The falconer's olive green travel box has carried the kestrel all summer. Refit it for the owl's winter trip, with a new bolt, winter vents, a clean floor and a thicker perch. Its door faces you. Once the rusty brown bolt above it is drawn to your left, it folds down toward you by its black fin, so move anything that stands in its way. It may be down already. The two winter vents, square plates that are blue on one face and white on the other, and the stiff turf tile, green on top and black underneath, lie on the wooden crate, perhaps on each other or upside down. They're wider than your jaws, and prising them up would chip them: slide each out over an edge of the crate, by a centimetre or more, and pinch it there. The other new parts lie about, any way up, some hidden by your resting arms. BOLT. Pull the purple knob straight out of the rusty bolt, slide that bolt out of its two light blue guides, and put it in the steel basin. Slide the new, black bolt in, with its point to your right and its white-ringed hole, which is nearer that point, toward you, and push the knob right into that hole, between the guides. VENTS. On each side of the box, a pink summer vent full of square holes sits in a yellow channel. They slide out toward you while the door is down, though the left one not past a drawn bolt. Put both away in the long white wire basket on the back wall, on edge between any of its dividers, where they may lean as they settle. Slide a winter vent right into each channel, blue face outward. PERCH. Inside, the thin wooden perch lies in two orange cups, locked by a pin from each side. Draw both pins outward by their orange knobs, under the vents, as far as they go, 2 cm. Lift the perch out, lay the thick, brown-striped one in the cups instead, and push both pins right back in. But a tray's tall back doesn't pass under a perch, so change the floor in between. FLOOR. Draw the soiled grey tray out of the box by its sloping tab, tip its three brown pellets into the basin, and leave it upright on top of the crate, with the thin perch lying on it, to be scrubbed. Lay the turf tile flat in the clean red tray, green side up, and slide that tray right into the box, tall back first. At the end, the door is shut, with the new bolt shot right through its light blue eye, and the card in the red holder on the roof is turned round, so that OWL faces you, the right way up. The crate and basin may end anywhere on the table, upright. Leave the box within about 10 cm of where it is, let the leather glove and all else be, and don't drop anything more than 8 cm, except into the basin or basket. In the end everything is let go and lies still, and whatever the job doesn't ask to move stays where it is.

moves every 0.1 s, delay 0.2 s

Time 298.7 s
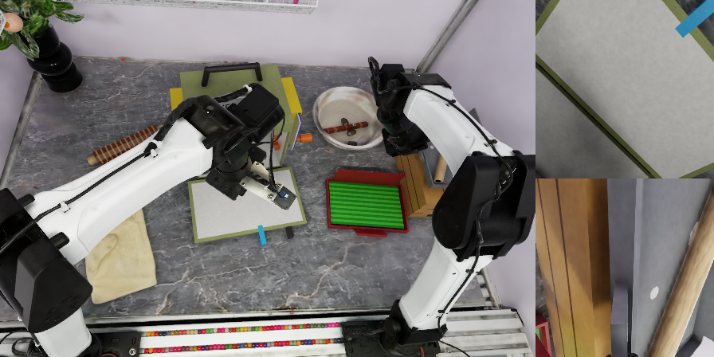C564 R603653344569573504573431502006 L500649320514597519444524421028

R504516496495501498496
R503514497495501498496
R503511499496501498496
R503509498496500498496
R503508498496500498496
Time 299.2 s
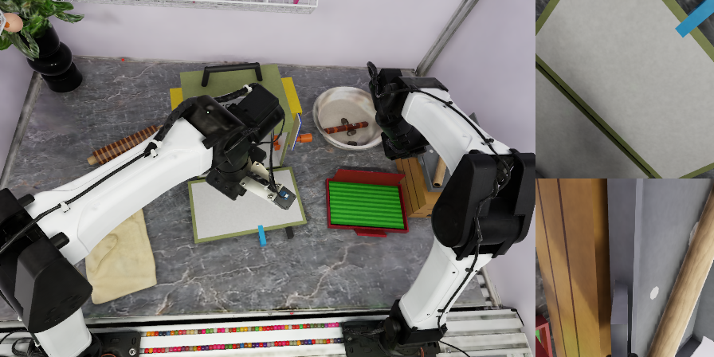C564 R603656343569572502572431502006 L500649320514597519444524421028

R503508498496500498496
R503507498496500498496
R503507499497500498496
R502505499
R501504498
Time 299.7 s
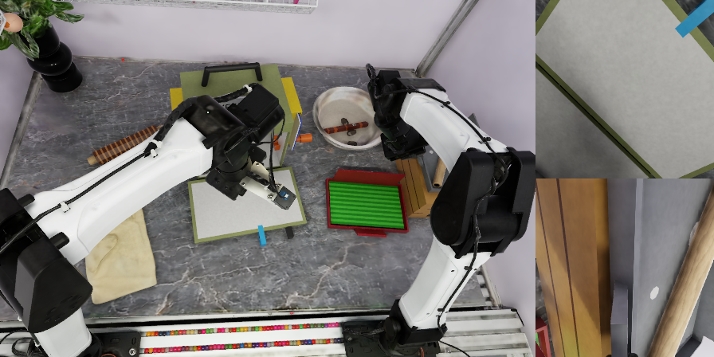C564 R604657343570571501571430502006 L500649320514597519444524421028

R500504498
R500503498
R500503498
R500503498
R500503498
R500503498
R500503498
R500503498
R500503498
R499503498
R499503498498500501514
R499503498498500501514
R499503498498500501511
R497497502
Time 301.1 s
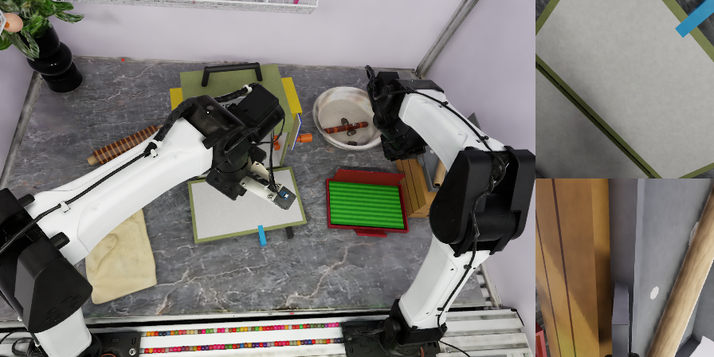C564 R605658343571570500570429503013 L500649320514597519444524421028

R496497503
R496497503
R488489500
R481481498502501502500
R479471498504500504500 L515504503503498498492
R478463499508498506500 L529507506507495497492
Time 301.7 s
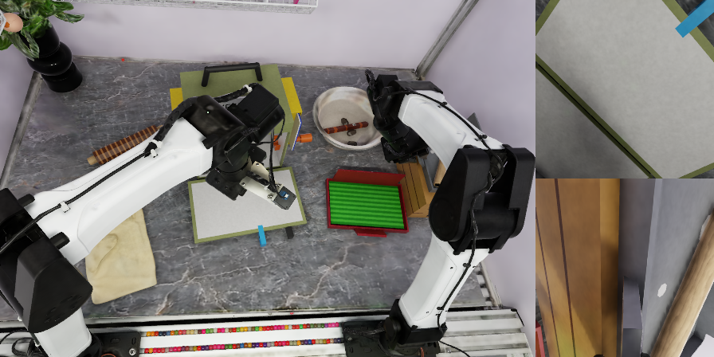C564 R604658342571570498571429505019 L500649320514597519444524421028

R481459498510497508500 L542510508511493496494
R486461498510497507500 L537507507510494496500
R490461498514497507500 L538504507510493494500
R493465497516496508500 L539500507511492493500
R494468495518496509500 L546501505512492492500
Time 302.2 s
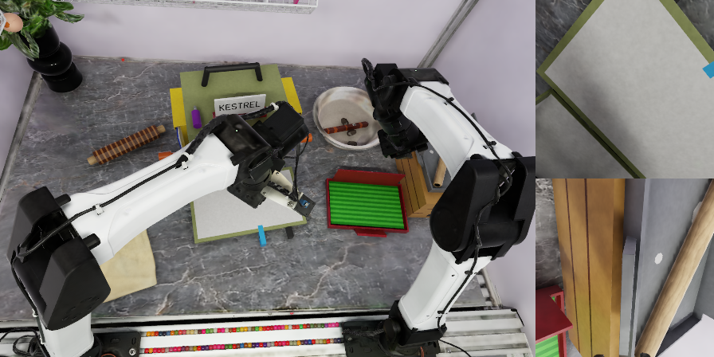C564 R598651340566576500575435505019 L509653320514596525446528420019

R495471496519496510500 L551501500512493491500
R495474500521496511500 L553499497512493490500
R497477501521496511500 L551497498512492489500
R498481504517497508500 L537492503509492490500
R497480506518496508500 L536493501509492489500
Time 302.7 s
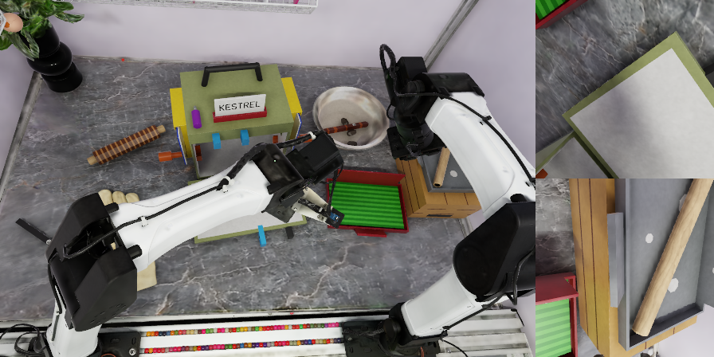C564 R596643335554583514584445500019 L525659318517592536453540421019

R497480506519496509500 L539493499509492489500
R498479502521496510500 L546495495510492487500
R498474502523496511500 L551499488510493486500
R497472504524495511500 L550500485509493485500
R496473505524495511500 L549498488509492484500
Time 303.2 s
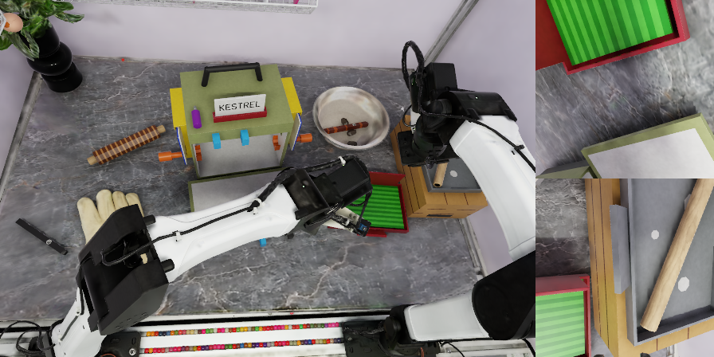C564 R596640332543586526590456496019 L539662314522587545463550422019

R496474506524495510500 L548498489509491483500
R496473507524496510500 L548498488509491482500
R497471508525496510500 L546499486509491481500
R497474510521497507500 L535494493508493484500
R498477512517498504500 L531494494506494485500
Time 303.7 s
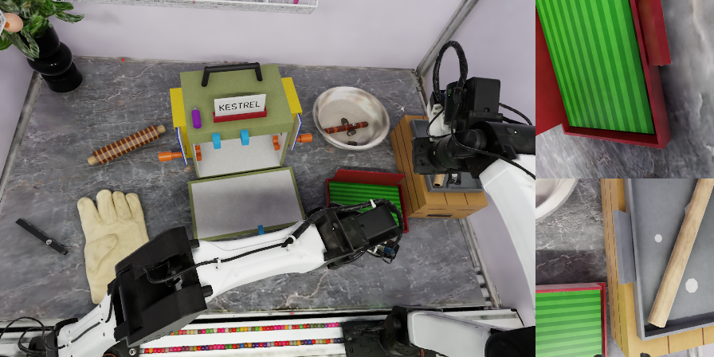C564 R595636328529585543595471492019 L554668306529580553474560424019

R498480515513499501500 L526494496505495487500
R500482514512500500500 L525498494505495488500
R501483512511500499500 L521499495504497490500
R502483512510500499500 L520499493504497490500
R502484511510500498500 L517497495504497491500
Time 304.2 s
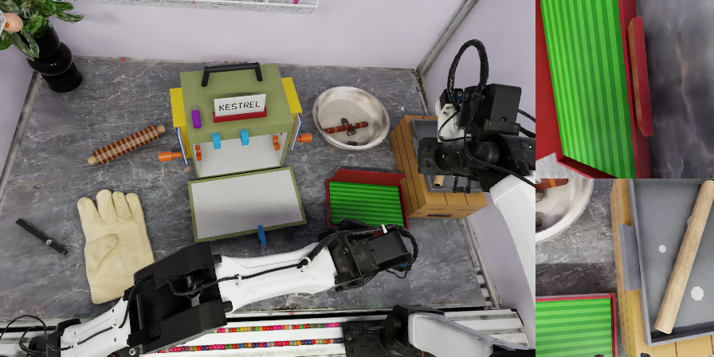C564 R595634329524583550597478491019 L562671302535574557483565426019

R501484511510500498500 L515499496503497491500
R501485509509500499500 L512502496503497493500
R501488506507500499500 L511504496503498494500
R501492504504500499500 L510504496503498494500
R500497502 L510504496503498494500
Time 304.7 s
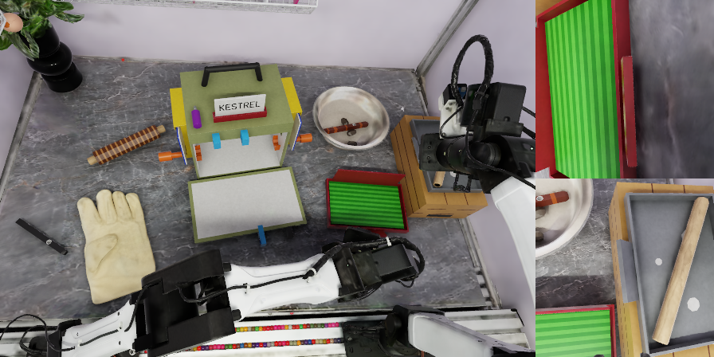C564 R595632331524580555597478489019 L567672299539570559489567427019

L509502497502498495500
L508500498502498496500
L507498499502498496500
L506496500502498496500
L507495500502499496500
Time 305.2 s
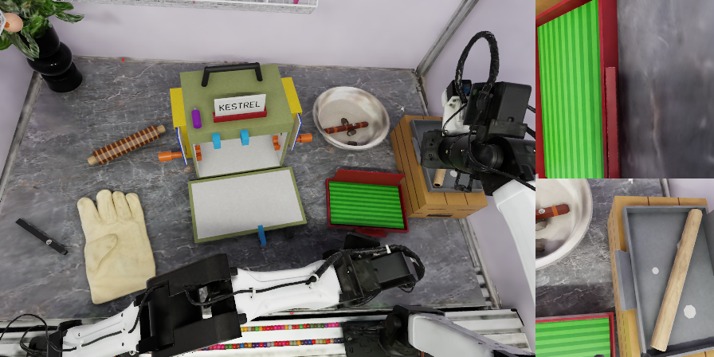C564 R595630332525578558597478489019 L568675297540569560491568427019

L506495500502499496500
L506495500502499497500
L505496500502499497500
L504498500
L503498501
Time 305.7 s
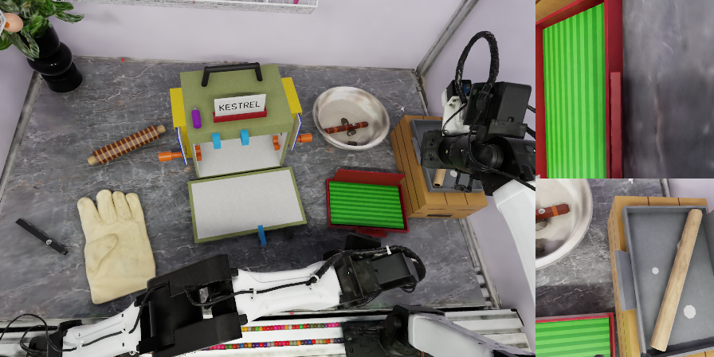C564 R595630332525578558597478489019 L569675298541568561493569428019

L501498501
L501498501
L500498501
hold
hold
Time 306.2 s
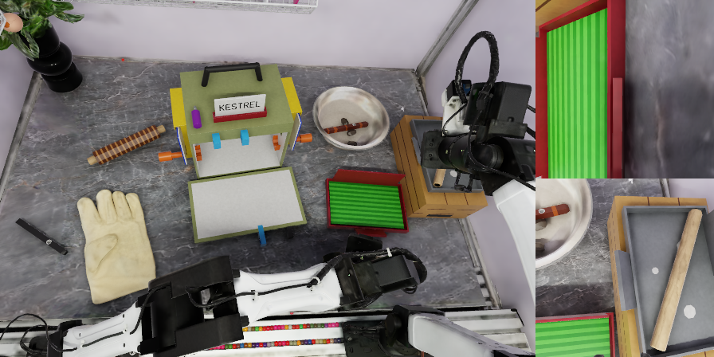C564 R595630332525578558597478489019 L570674297542567562494570429019

hold
L504503508502500500500
L507506513
L508508517504500500500
L507510515502501501500
L505508514
L504504511
L504502509
L503505509
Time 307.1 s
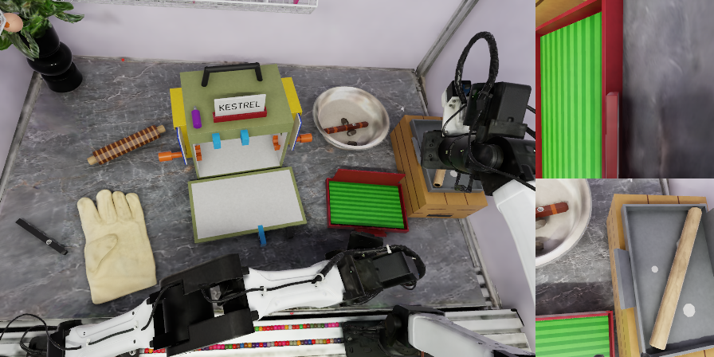C564 R595630332525578557597477489019 L572678301542565563495571430019

L503504509500500500500
L503505510
L504504510
L504503509
L503502507
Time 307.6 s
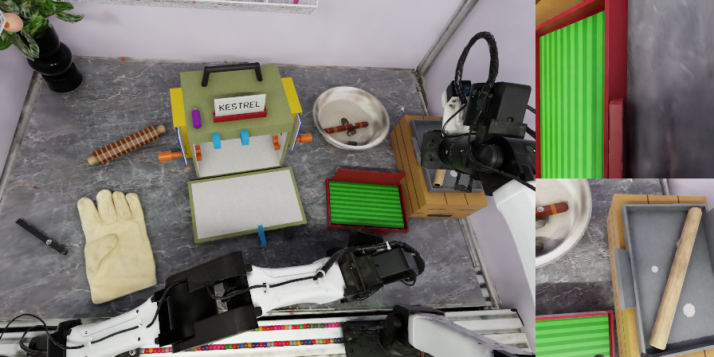C564 R595630332525578557597477489019 L573680303541565564495571430019

L501501505
L501500504
L501500503
L501500503
L501501503
L501501502
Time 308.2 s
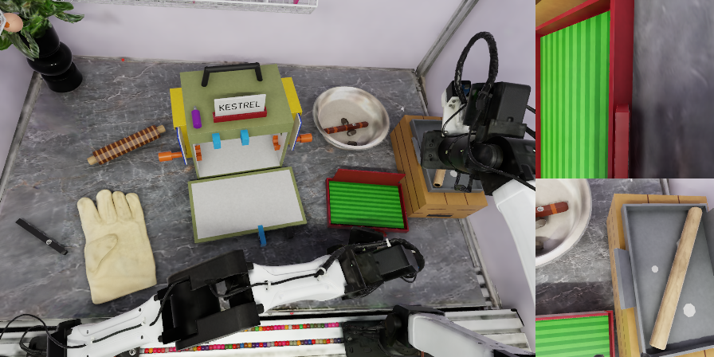C564 R595630332525578557597477489019 L574680304541565564496572430019

hold
hold
hold
hold
hold
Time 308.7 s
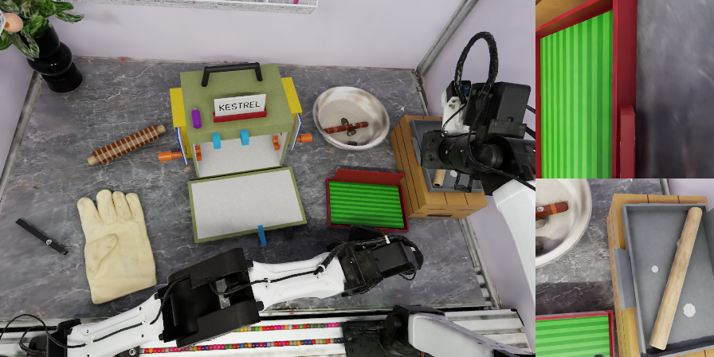C564 R595630332525578557597477489019 L574680305542565563495571430019

L500500499500500500481
L500500499500499500481
L500500499500500500494
hold
hold
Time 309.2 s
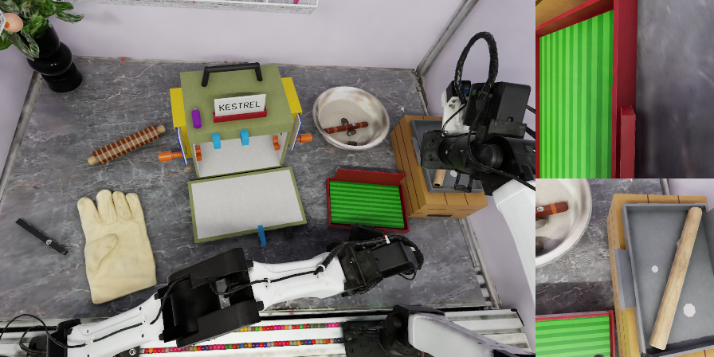C564 R595630332525578557597477489019 L574680305542565563495571430006

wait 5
L496495500500499502496
L494490500500499503496
L492483500
L491476501
L482467502500498499496
L472457503500496496496
L461453500501495495496
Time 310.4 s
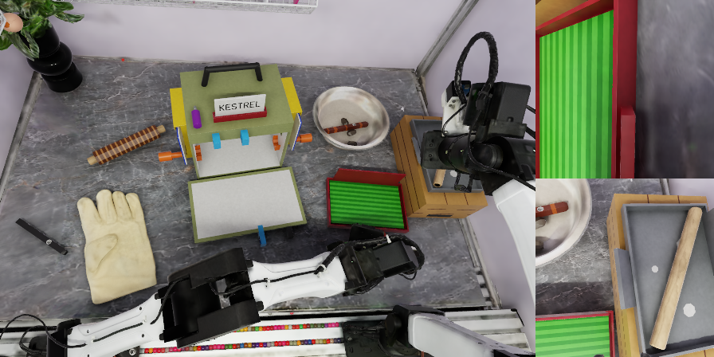C564 R595630332525578557597477489019 L574680305541566563495571430006

L459451501502495493496
L466450502503494491496
L469450500504494489496
L466452498504494491496
L457457496504494494496
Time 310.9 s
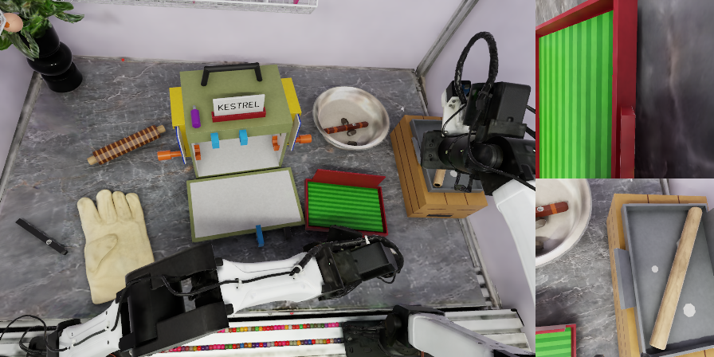C564 R595630332525578557597477489019 L559675301538569561492568428006

L452462496504493496496
L450466497504492497496
L450469499504492497496
L449472499505492497496
L453472498504493495496
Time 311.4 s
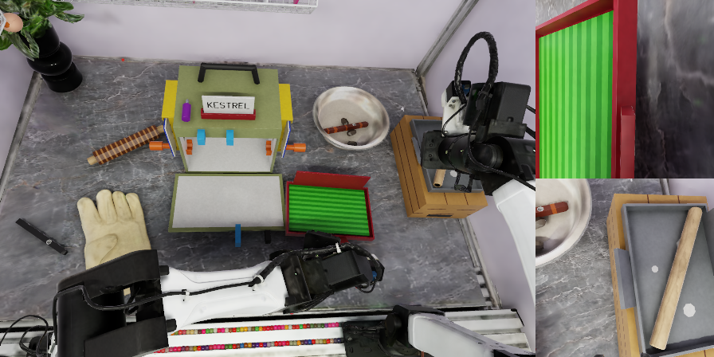C564 R595630332525578557597477489019 L544668296539569561495568427006

L459472498504494494496
L461473501504494492496
L459476502504494492496
L466479504504494492496
L468481506503495492496
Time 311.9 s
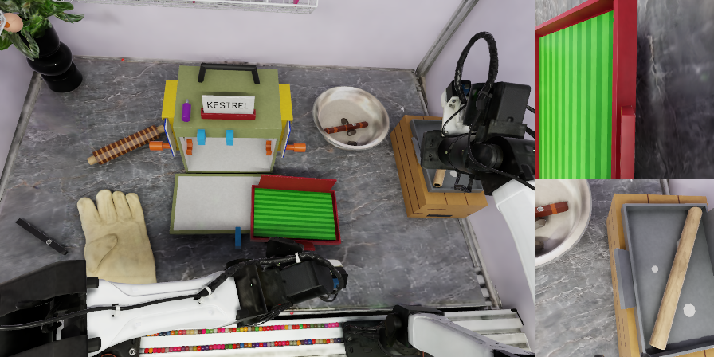C564 R595630332525578557597477489019 L525666292535570562494568427006

L470483507503496492496
L471488511503496491496
L476492514504497491496
L485494517504498491496
L491493516504499491496
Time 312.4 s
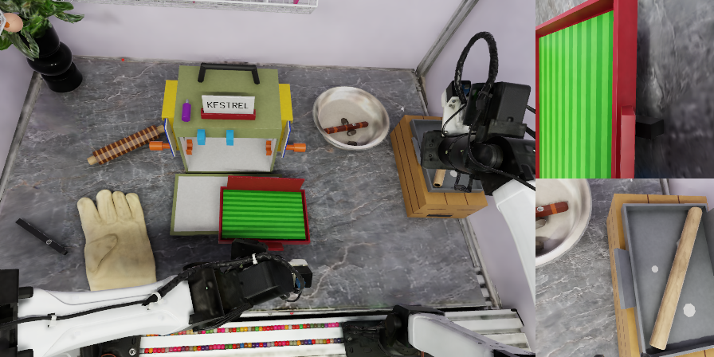C564 R595630332525578557597477489019 L509668292531571564497568427006

L496490515504499490496
L502485511504500490496
L502486509504499491496
L501488507503499492496
L500490508503498493496
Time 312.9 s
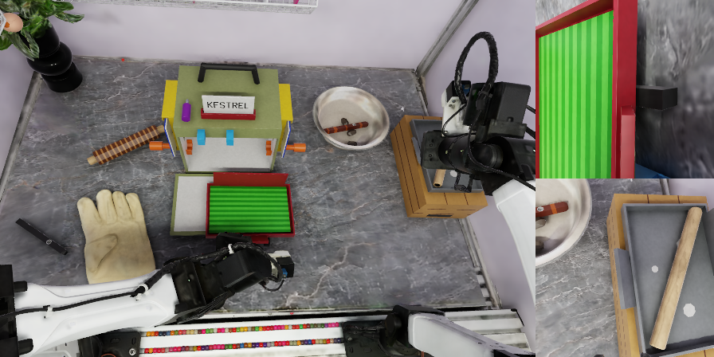C564 R595630332525578557597477489019 L503672297531570564499568427006

L500490507503498494496
L500492507503498495496
L500494507503498495496
L499496508503498495496
L500495508502499495496
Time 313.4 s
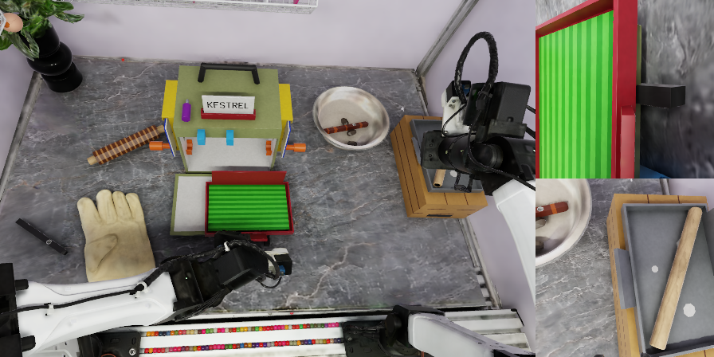C564 R595630332525578557597477489019 L502672298532569565500568427006

L501495506502499496496
L502495504502499496496
L502494503502499496496
L502494503502499496496
L502494502502499496496
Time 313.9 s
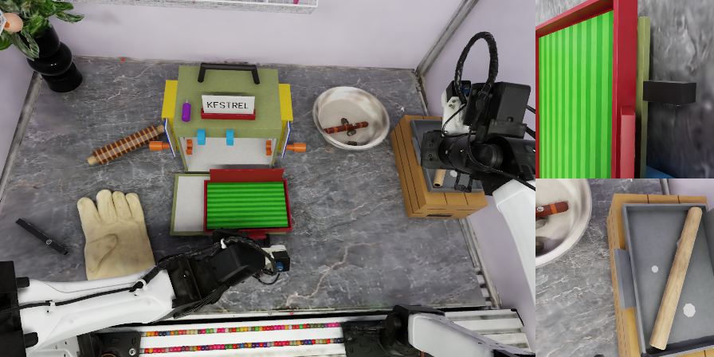C564 R595630332525578557597477489019 L502673299532568566502569427006

L502494502502499497496
L502494502502499497496
L502494502501499497496
L501495502
L501496502
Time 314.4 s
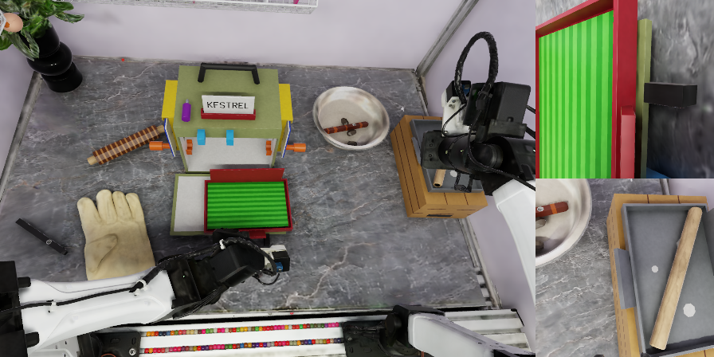C564 R595630332525578557597477489019 L502673299533568566503569428006

L500496501
L500497501
L500497501
L500497501
L500497501
L500498501
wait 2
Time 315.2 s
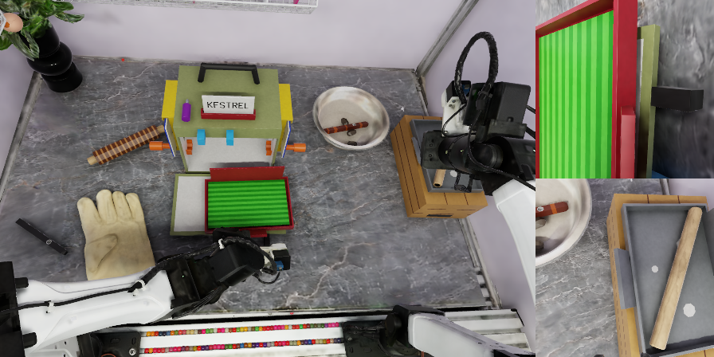C564 R595630332525578557597477489019 L502672300534567567504570428006

hold
L493499500501505500496
L487499499502509500496
L480500499502511500496
L483501498501511500496
L489501497500511500496
L497501496500510499496
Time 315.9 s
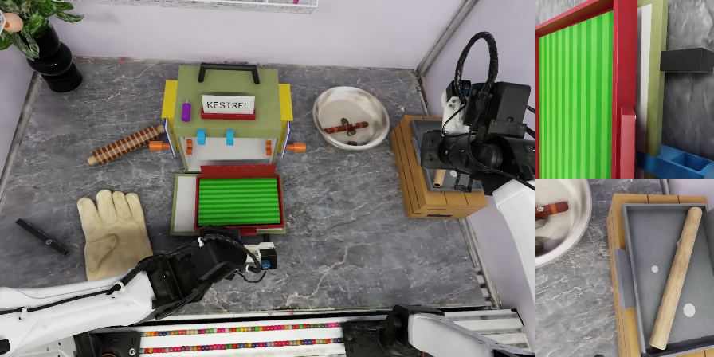C564 R595630332525578557597477489019 L496671301535566567503571429006

L499501495500509499496
L499502495500508499496
L497502496500507500496
L497501497500507499496
L497501497500507499496
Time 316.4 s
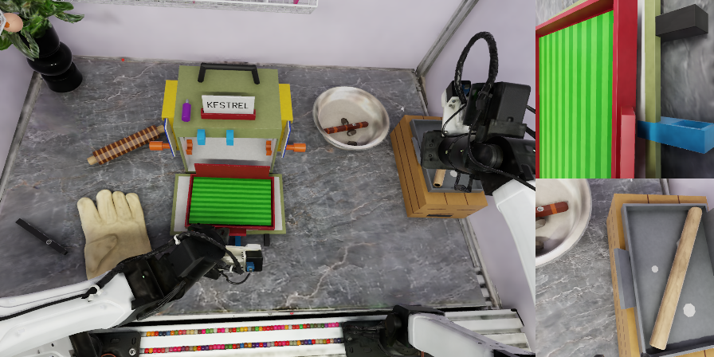C564 R595630332525578557597477489019 L491671301539565565499571429006

L497502497500507499496
L500502496500507499496
L503501496500506499496
L506501496500505499496
L506500496500505499496
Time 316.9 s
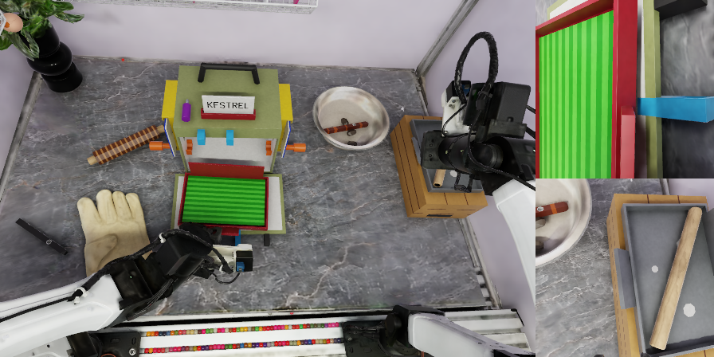C564 R595630332525578557597477489019 L487672301540565564497571430006

L506500497500505499496
L506500496500504499496
L505501497500504499496
L503501498
L502501499
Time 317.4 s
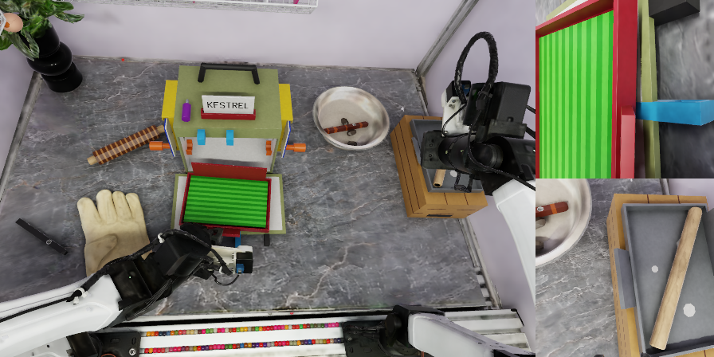C564 R595630332525578557597477489019 L488671301542565563496571430006

hold
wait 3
L500501503
L500501506
L500501507
L501500509
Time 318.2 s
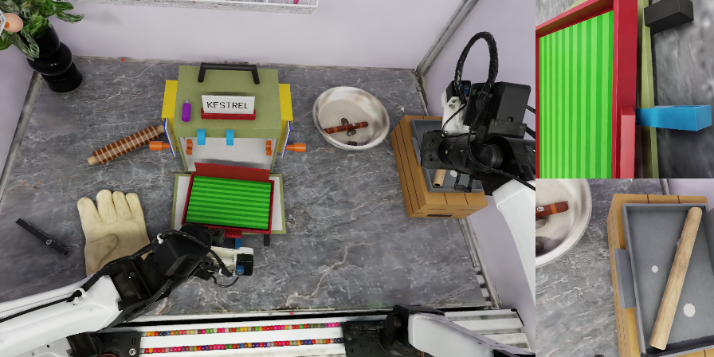C564 R595630332525578557597477489019 L489671300544565562495571430006

L503498510
L504497510
L505495511
L506493513
L507491513
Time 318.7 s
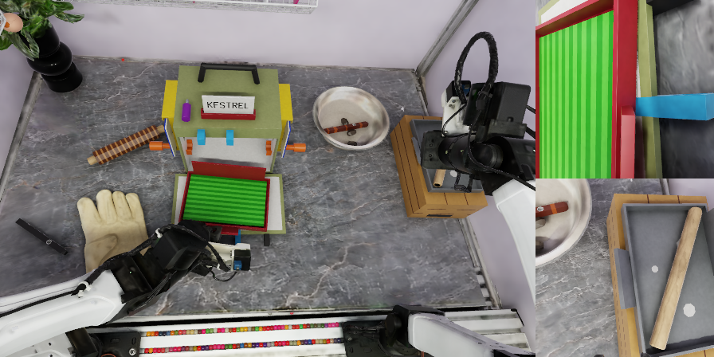C564 R595630332525578557597477489019 L487674303542566562494570429006

L504492511
L502493509500501499496
L502494507
L500495505
L498496503
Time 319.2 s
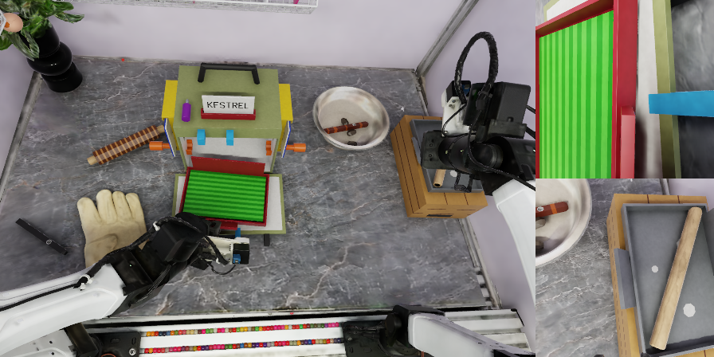C564 R595630332525578557597477489019 L486673305543566562494570429006

L496497502499499501496
L498496504500496500496
L500496506500492500496
L501495507500491499496
L502495510500489500496
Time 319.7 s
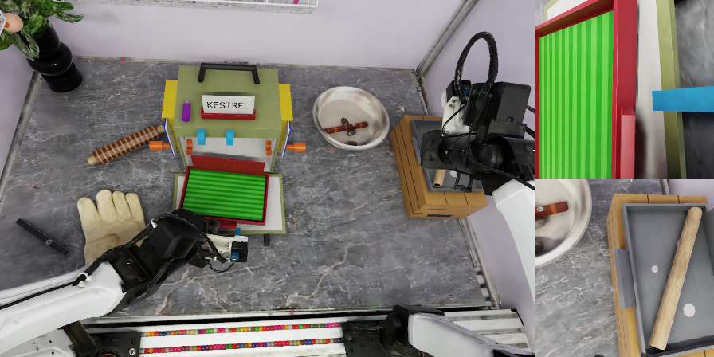C564 R595630332525578557597477489019 L486673306544566561494570429006

L503497511500489501496
L502497511501490501496
L502497510501491501496
L502496510501493500496
L503495511501493500496
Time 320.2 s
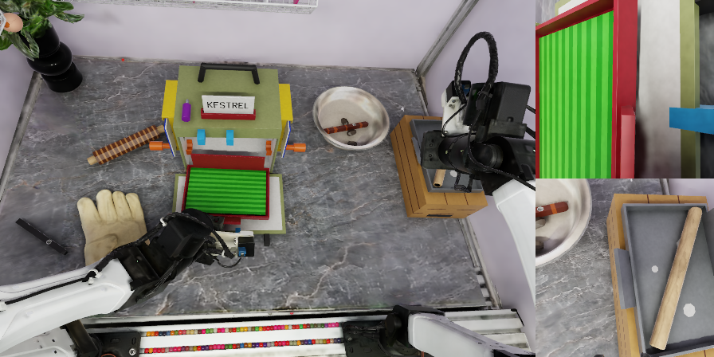C564 R595630332525578557597477489019 L488672308541565564499570429006

L503494511502494499496
L504495512502497500496
L504496513501499500496
L505496513
L505495513
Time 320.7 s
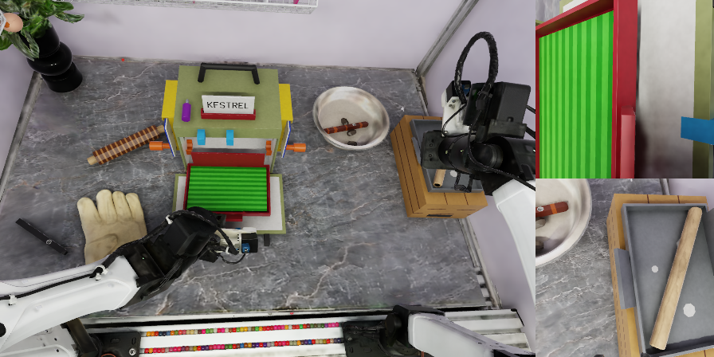C564 R595630332525578557597477489019 L489672309539566565501570429006

L505495513
L505495513
L505495514
L505495514
L505495513
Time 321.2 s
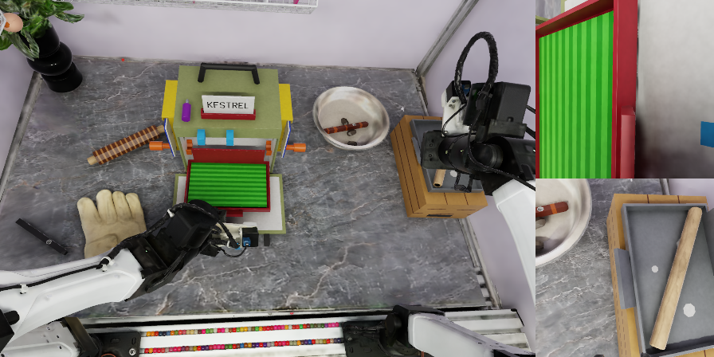C564 R595630332525578557597477489019 L489673312538566565501570429006

L505495513
L505495514
L504495514
L504495514501499500496
L504496513
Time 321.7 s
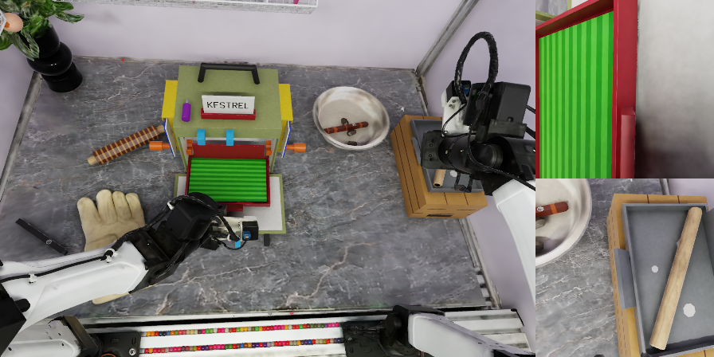C564 R595630332525578557597477489019 L489673316538566565501570429006

L504496513
L503497513
L503497513
L503496513
L503496514
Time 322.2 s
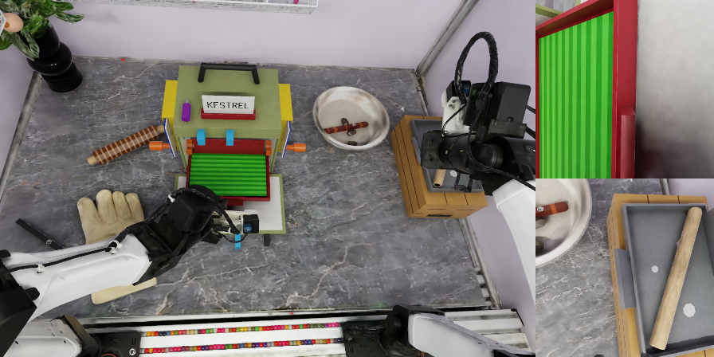C564 R595630332525578557597477489019 L489673319537566565501570429006

L503496514
L503496514
L503497514
L503497514
L503497513
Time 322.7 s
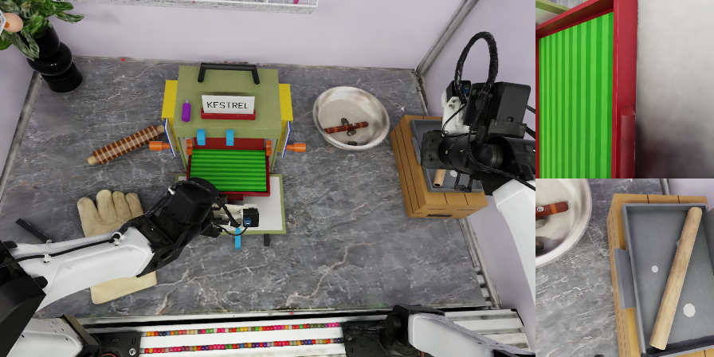C564 R595630332525578557597477489019 L489673322538566565501570429006

L502496514
L502496514
L502497514
L502497514
L502498514
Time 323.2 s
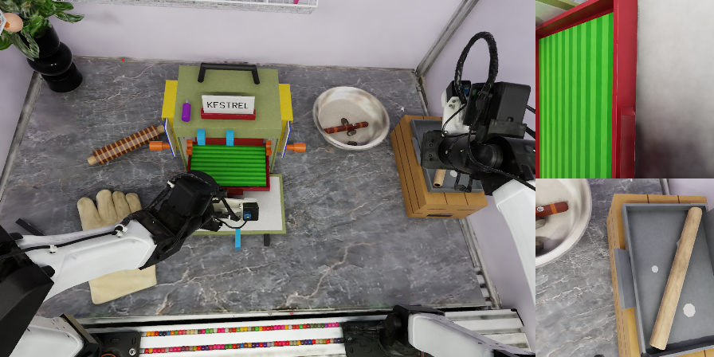C564 R595630332525578557597477489019 L489673325538566565501570429006

L502497514
L502497514
L502497514
L501497514
L501498514
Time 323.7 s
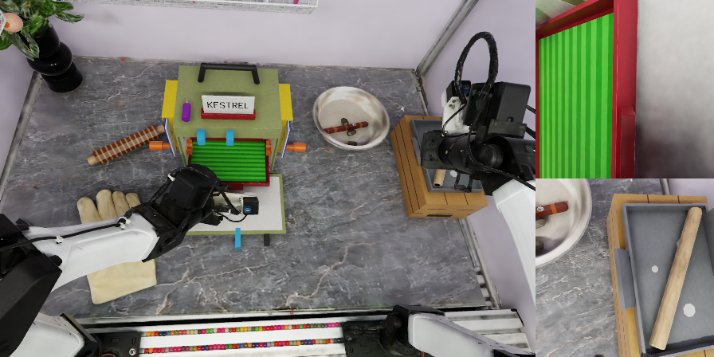C564 R595630332525578557597477489019 L489673329538566565501570429006

L501498514
L502498514
L501498514
L501498514
L501498513
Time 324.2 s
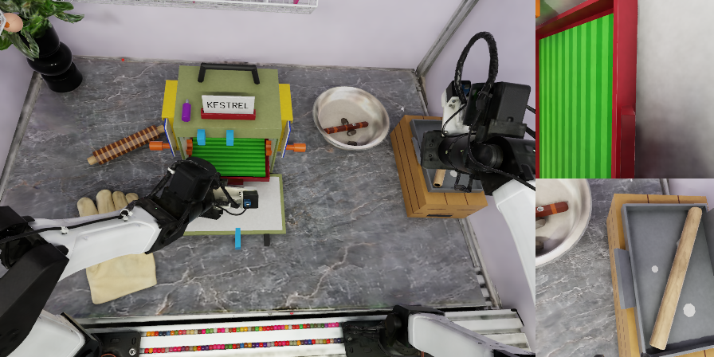C564 R595630332525578557597477489019 L489673332538565566501570429006

L501499513499499500496
L500501513
L500502511498499501496
L500502510
L500502511
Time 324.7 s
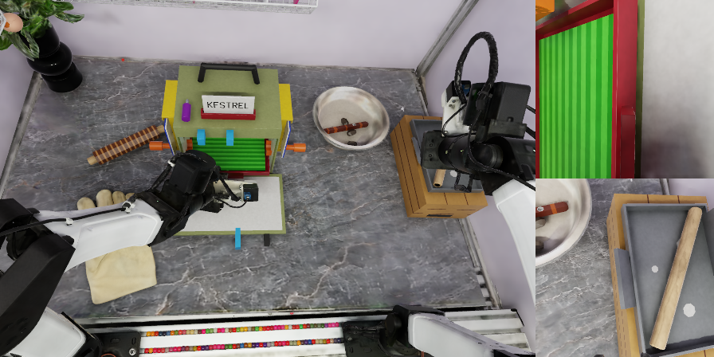C564 R595630332525578557597477489019 L489673336538565566502571429006

L500502511
L500503511
L500503510
L500503510
L500503510
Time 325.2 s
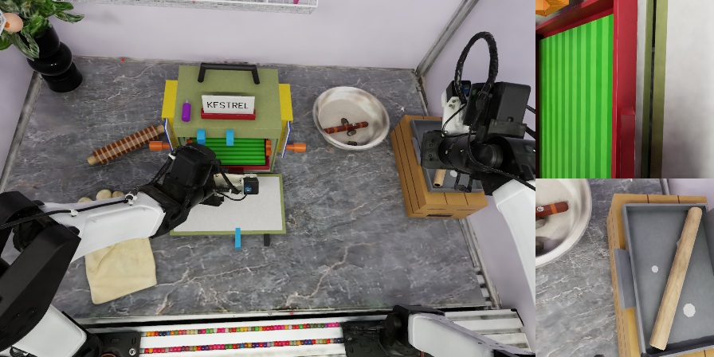C564 R595630332525578557597477489019 L489673339537565566503571429006

L500502510499500501496
L500502510
L500502511
L500501513
L500501513
